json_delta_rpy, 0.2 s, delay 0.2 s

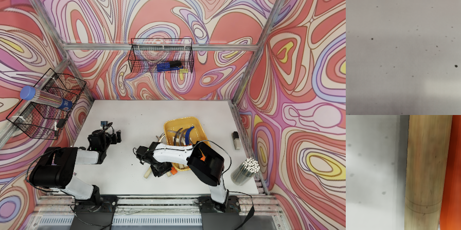R 151 -32 52, 2 -18 -98, 45 -88 17, 31. L 383 307 85, 89 4 -45, 4 -100 0, 93. Camera -139 -72 883, 64 0 -77, 0 -100 0

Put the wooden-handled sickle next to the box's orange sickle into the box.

{"right": {"position": {"x": -0.7, "y": -1.3, "z": -4.6}, "rotation": {"roll": 0.0, "pitch": -0.2, "yaw": 0.0}, "grip": 0.35}}
